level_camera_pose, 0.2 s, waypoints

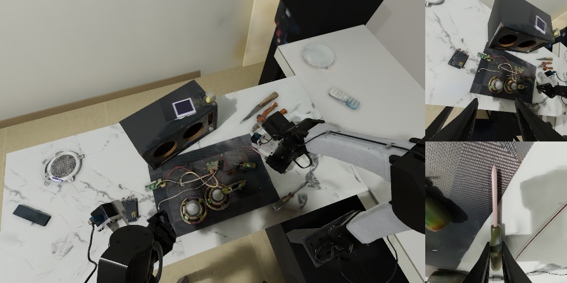R 224 707 228, -1 100 0, 65 0 76, 19. L -134 502 21, -3 79 61, 77 -37 53, 62. Camera 720, 0 91 41, 100 0 0
R556677307499600500565500576019 L466626255497579561577463553062

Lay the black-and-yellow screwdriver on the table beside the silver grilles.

R554663306500600499565501576000 L466626255496580560577464553061
